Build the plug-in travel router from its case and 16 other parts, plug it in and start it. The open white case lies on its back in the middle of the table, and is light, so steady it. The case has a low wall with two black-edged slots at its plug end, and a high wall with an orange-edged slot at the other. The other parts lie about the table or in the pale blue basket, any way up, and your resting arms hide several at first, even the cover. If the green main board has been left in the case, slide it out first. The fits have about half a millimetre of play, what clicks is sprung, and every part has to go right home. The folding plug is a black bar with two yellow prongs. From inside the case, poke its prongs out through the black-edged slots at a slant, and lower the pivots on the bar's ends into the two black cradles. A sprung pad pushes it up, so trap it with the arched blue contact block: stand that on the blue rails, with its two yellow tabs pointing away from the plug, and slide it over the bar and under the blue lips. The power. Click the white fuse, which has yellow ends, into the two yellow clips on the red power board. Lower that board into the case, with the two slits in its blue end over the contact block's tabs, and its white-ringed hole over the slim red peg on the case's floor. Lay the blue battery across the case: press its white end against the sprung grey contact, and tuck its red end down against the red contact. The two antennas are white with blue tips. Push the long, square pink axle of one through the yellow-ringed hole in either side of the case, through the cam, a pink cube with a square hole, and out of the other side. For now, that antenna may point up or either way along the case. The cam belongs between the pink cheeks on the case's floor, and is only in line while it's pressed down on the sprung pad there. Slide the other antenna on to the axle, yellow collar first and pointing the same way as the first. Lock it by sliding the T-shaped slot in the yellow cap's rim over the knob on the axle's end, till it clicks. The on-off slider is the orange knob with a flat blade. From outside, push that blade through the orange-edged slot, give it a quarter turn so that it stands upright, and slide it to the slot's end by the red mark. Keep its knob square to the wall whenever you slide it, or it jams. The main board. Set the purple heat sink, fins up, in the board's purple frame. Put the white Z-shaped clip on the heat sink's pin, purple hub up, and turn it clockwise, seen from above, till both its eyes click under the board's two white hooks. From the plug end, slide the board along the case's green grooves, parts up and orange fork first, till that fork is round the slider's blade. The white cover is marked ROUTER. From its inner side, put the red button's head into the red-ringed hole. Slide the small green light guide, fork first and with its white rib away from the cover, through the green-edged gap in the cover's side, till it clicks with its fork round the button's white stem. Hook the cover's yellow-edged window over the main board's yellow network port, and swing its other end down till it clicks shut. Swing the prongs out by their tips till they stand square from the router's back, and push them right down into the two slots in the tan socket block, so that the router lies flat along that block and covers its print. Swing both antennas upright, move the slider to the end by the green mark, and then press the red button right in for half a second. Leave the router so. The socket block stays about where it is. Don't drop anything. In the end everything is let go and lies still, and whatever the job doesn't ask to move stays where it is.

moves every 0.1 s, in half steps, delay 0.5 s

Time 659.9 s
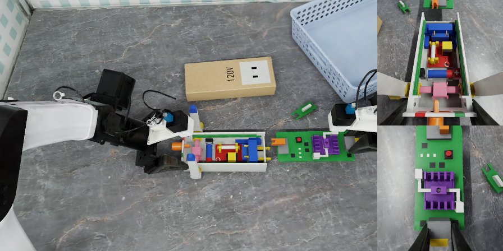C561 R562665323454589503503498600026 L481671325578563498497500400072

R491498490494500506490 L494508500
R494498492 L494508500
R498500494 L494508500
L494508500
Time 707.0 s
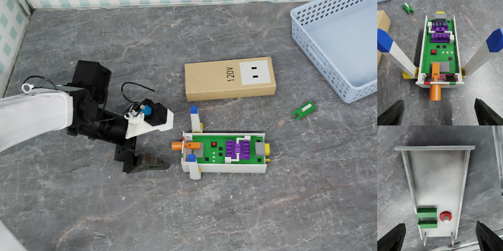C561 R612669289500600498589499454091 L472664325577564497496500400089

R507494516
R507494514
R503496510
R502498506
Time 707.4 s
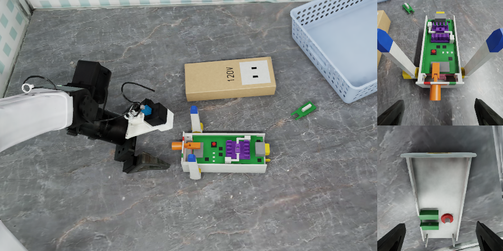C561 R612669290499600498589500454091 L472664325577564497496500400089

hold
hold
hold
hold
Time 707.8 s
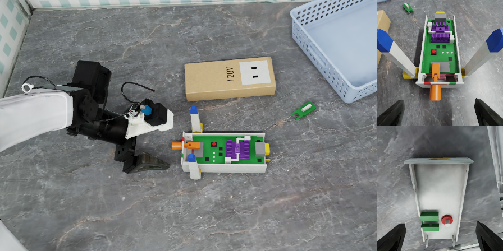C561 R613668292499600500589500454091 L472664325577564497496500400089

hold
R500508500
R500516500
R500528498
R496534496
R494538492
R491530490
R494526492
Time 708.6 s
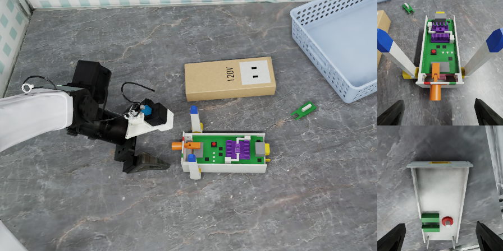C561 R614668293500600501589501454091 L472664325577564497496500400089

R494524492
R491528490
R489528489
R489528489
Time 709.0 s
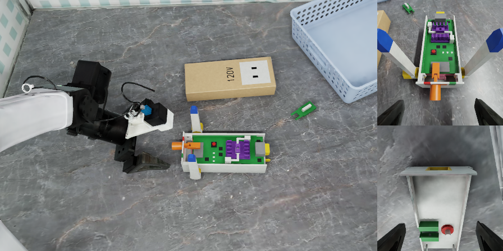C561 R614672294500600501589500454091 L472664325577564497496500400089

R491522490
R491518490
R489514489
R489512489
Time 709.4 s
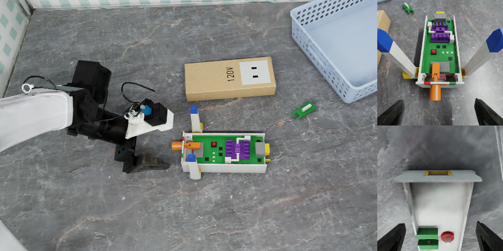C561 R614674294500600502589500454091 L472664325577564497496500400089

R487512487
R487510487
R489508489
R494504492
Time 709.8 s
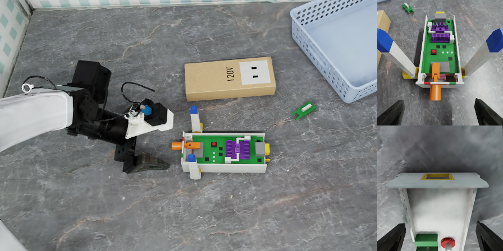C561 R615676294501600502589500454091 L472664325577564497496500400089

hold
hold
R500500498500500500492
R500498498500502500492
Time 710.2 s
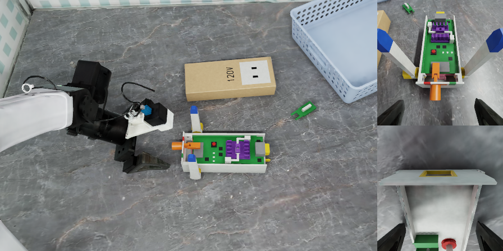C561 R614677293500600501589500454091 L472664325577564497496500400089

R500498498500502500484
R502498498500500500484
R502498498500500500484
R502498498500500500484
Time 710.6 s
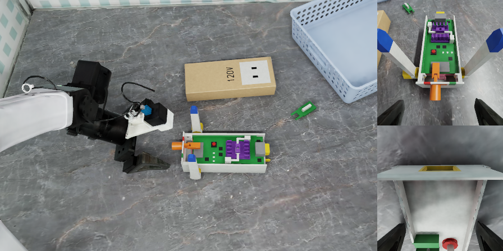C561 R613678292499600500589501454090 L472664325577564497496500400089

R500492498500500500492
R500486498500500500492
R500472500500498500492
R500460500
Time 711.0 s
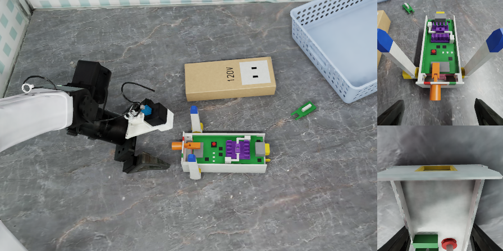C561 R613678292499600500589501454072 L472664325577564497496500400089

R497456510502490498490
R493458518504480498490
R479468525502466498490
R470476530502454498490
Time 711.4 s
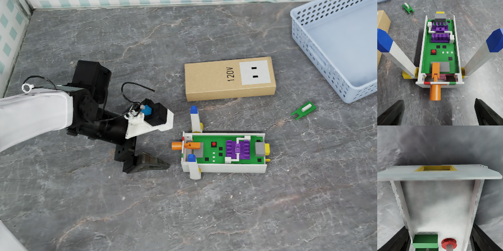C561 R613678292499600500589501454072 L472664325577564497496500400089

R466480532502448498490
R468480534504446498490
R470480534506446498490
R470480534506444498490
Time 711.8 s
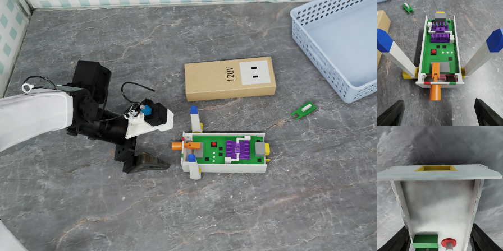C561 R611674292499600499590501457072 L472664325577564497496500400089

R466480534506444498490
R464480534506444498490
R464480532506444498490
R464480530506444498490
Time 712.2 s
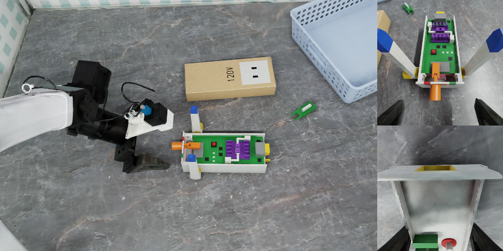C561 R604673296498600498598502481072 L472664325577564497496500400089

R461480528506444498490
R461480526506444498490
R461480524506444498490
R461480524506444500490
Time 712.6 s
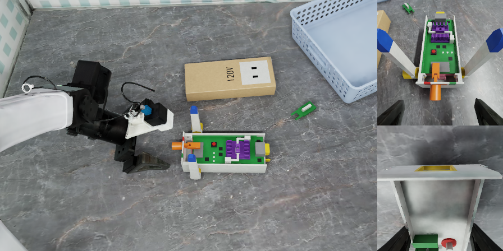C561 R598673299498600498600502508072 L472664325577564497496500400089

R459478522506444500490
R459478522506444500490
R455480518506442500490
R455480516506442500490
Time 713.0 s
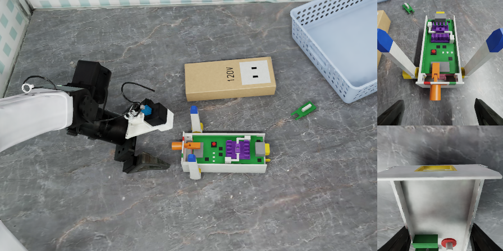C561 R591672302499600498593502535072 L472664325577564497496500400089

R455480514506444500490
R455480512504444500490
R455480512504444500490
R454480510504444500490
